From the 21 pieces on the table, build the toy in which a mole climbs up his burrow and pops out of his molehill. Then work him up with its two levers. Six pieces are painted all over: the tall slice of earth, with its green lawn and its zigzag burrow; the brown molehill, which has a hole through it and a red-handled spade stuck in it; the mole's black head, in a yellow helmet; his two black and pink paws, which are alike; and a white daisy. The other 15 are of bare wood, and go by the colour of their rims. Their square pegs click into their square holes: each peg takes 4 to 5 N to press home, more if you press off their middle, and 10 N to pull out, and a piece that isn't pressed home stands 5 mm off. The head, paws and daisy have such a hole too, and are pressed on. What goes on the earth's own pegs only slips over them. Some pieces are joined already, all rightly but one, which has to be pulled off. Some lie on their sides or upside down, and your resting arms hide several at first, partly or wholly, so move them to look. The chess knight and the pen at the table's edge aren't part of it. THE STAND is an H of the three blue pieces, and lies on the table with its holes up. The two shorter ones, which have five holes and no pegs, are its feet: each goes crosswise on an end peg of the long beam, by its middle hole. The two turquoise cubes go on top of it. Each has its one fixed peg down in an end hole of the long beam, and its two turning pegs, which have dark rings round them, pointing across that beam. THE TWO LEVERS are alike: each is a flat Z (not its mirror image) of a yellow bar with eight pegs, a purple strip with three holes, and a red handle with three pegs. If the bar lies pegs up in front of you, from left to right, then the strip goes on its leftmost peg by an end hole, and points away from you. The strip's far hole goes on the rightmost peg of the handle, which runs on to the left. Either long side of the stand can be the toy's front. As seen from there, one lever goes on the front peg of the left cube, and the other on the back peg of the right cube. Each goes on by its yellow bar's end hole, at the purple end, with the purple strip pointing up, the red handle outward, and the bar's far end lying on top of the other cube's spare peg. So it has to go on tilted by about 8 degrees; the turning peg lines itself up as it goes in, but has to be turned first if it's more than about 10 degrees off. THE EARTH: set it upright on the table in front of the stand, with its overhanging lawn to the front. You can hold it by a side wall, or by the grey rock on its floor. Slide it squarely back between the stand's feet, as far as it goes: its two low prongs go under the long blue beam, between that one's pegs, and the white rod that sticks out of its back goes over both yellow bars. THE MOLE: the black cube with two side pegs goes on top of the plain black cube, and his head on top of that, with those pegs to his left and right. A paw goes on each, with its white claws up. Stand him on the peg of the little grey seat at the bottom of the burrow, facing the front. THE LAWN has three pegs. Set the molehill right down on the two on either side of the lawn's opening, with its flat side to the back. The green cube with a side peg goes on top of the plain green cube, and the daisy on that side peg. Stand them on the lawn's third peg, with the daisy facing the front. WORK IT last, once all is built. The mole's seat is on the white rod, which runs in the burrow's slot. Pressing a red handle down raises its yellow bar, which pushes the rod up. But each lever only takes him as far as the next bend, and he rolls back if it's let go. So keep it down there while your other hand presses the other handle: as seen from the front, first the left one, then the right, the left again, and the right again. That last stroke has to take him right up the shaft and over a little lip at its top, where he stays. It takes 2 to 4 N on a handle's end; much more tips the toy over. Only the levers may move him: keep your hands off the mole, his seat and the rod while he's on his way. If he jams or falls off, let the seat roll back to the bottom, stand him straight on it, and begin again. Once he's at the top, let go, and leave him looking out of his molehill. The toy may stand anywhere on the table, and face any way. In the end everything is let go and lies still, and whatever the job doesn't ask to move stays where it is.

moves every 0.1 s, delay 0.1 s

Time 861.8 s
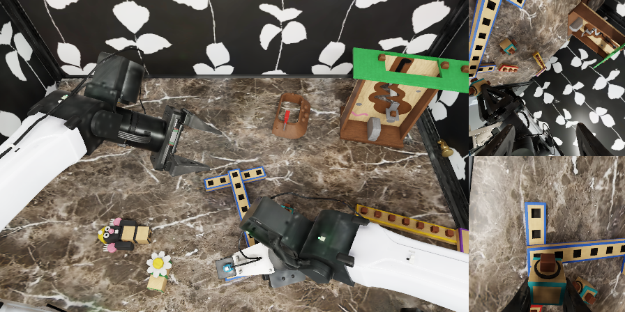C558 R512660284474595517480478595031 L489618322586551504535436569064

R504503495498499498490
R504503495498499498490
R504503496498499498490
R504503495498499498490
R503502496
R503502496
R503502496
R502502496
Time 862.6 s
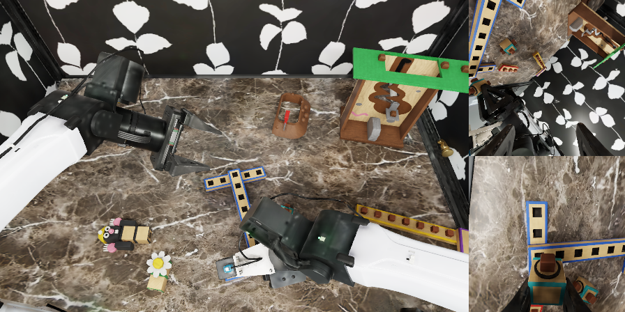C558 R512660283475595516480478596031 L489618322586551504535436569064

R502502497
R502502497
R502502496
R502502496
R502502496
R502502496
R502502496
R502502497
R502502498
R501501498
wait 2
R500506499
R499510499499499499490
R499511499
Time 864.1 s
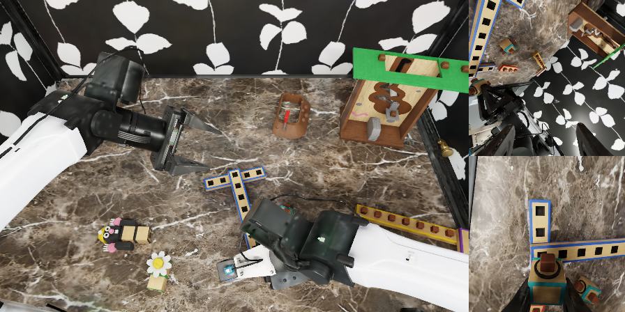C558 R513661283476596515479480596031 L489618322586551504535436569064

R496509501
R493506503
R493505503
R493505503
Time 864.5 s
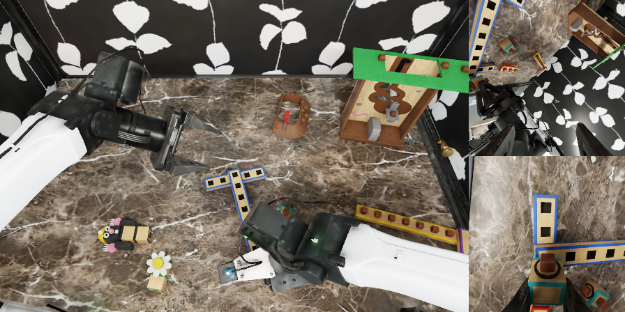C558 R513664282478597514479482596031 L489618322586551504535436569064

R494506502
R495503502
R496500502
R496500502
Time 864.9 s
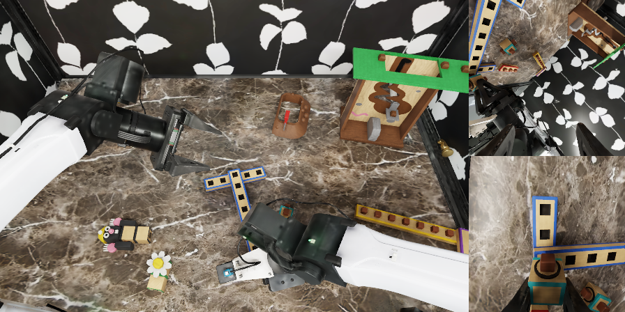C558 R513665282478597514479481596031 L489618322586551504535436569064

R496500502
R496500502
R496500502
R496500502
R496500502
R496500502
R496500502
R496500502
R496500502
R497500501
R497500501
R497500502
R505505497497499495490
R513510492494499490490
R510509494492499485490
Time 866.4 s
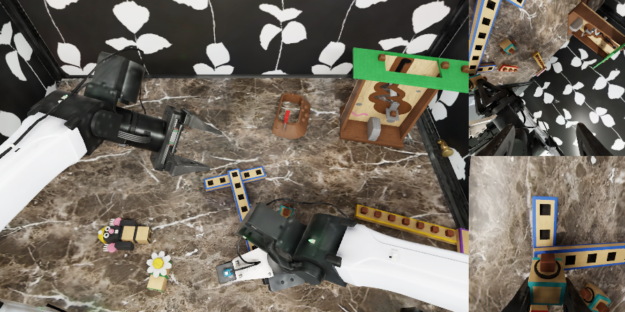C558 R513665282478597514478482596031 L489618322586551504535436569064

R508509495489500482490
R505509497488500480490
R503508498489500481490
R504508498491500484490
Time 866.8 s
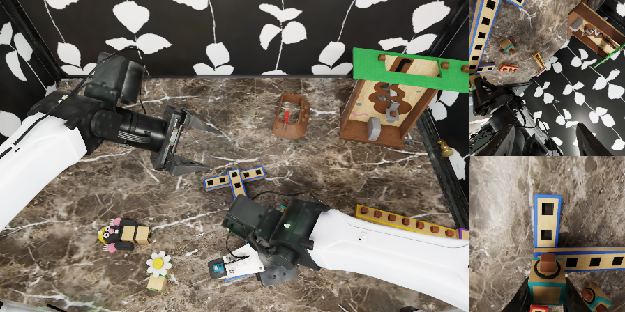C558 R511666283491599506476492597031 L489618322586551504535436569064

R504507498493500487490
R508511496495500491490
R511514495496500492490
R512518494494500490490
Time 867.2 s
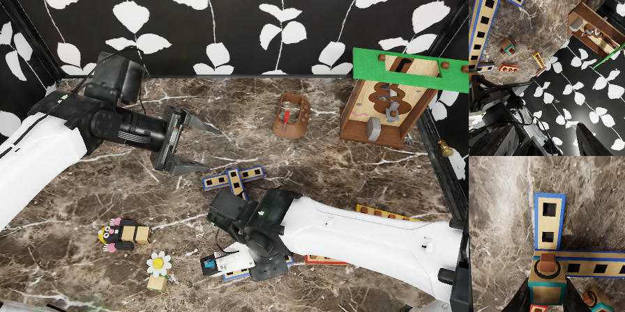C558 R510667284499600501476499597031 L489618322586551504535436569064

R513522493492500486490
R517522491494500490490
R522523488498500496490
R520523489498500495490
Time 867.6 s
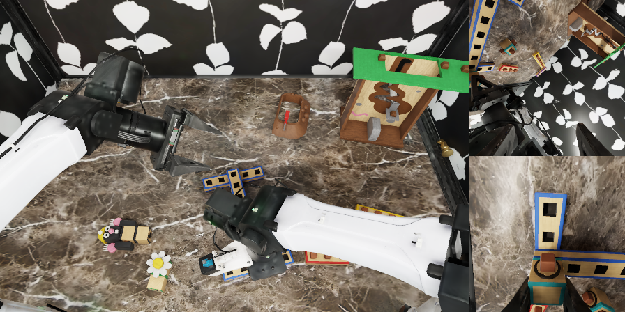C558 R510667284501600500476501597031 L489618322586551504535436569064

R515521492496500492490
R509511496495500492490
R503499499498500496490
R503500499499500497490
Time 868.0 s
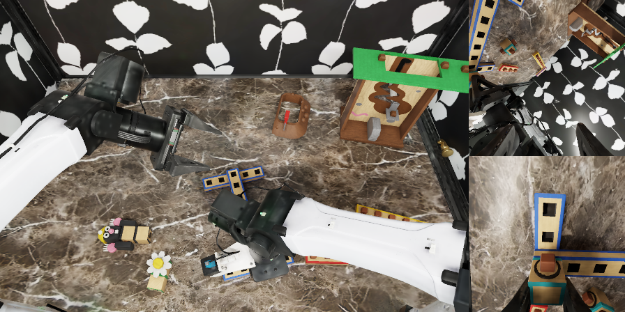C558 R511667284499600501476498597031 L489618322586551504535436569064

R503500499499500497490
R503500499499500497490
R503500499499500497490
R503500499
R503500499
R503500499
R503500499
R503500499
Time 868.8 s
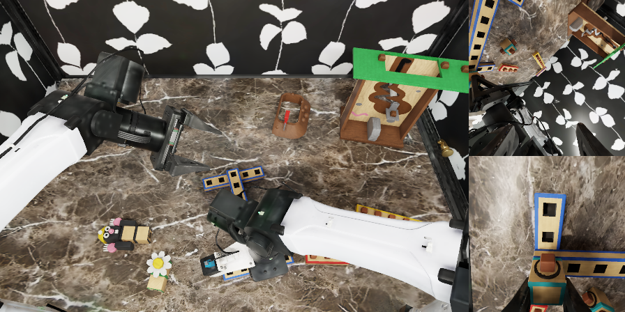C558 R510667284499600501476499597031 L489618322586551504535436569064

R503500499
R503500499
R503500499
R503500499
R501500500500500499528
R500500500499500499528
R500500500500500499524
R500496501
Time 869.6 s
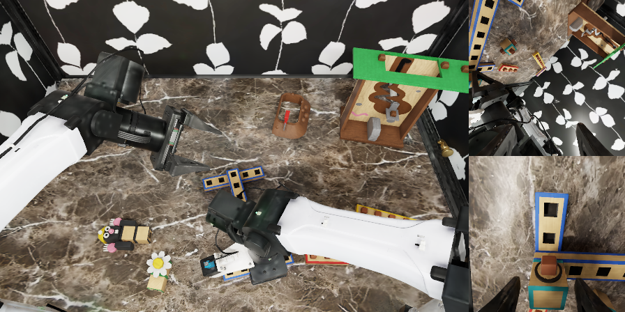C558 R511669283501600500476501597057 L489618322586551504535436569064

R499485501
R499476501
R501462502500503501500
R503451501500506501500
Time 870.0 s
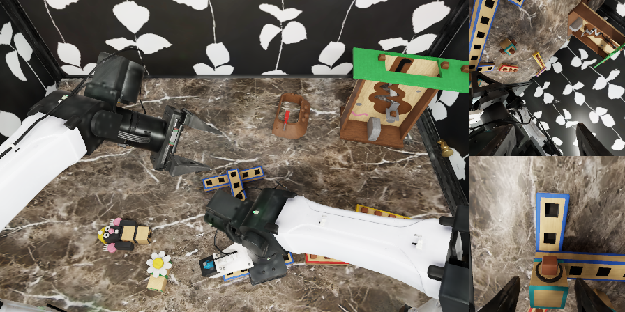C558 R510667283502600499475501597057 L489618322586551504535436569064

R509458501499513501500
R515469499497521500500
R518480497495526499500
R516485500495529499500
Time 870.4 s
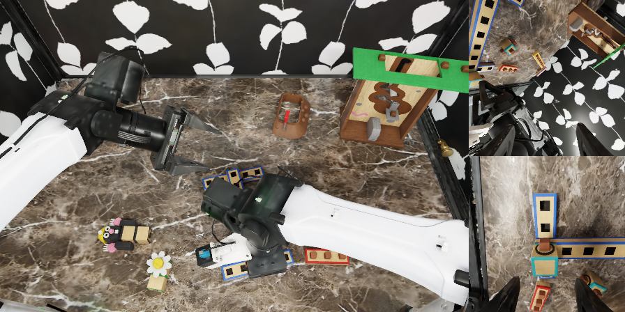C558 R511659284502600498485502599057 L489618322586551504535436569064

R512485502495529500500
R510485503496530501500
R509485503496530501500
R509487503495530500500
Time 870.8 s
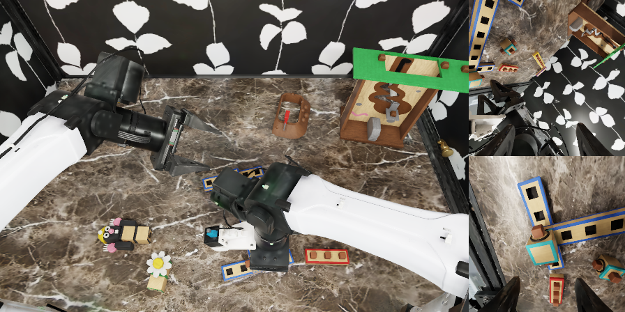C558 R514658285504600493511506599057 L489618322586551504535436569064

R509487504495530500500
R508487506495530500500
R508489506495530499500
R508490506494530498500
